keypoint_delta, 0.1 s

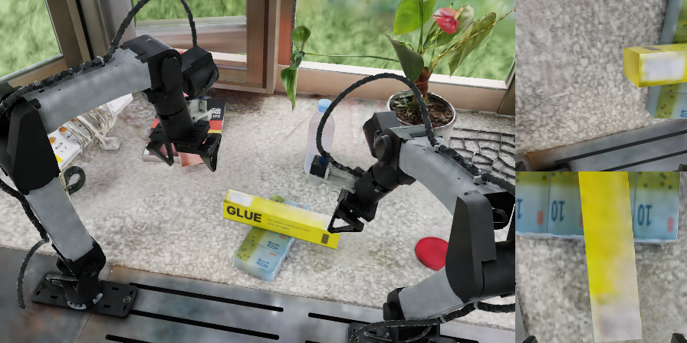R 172 701 626, -45 88 16, 36 2 93, 82. L -122 630 693, 17 98 2, 93 -16 -33, 93. Camera 833, 1 68 73, 100 -2 0

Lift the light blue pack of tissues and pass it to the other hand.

R497498504495496497493494508 L500501502501498498502499499
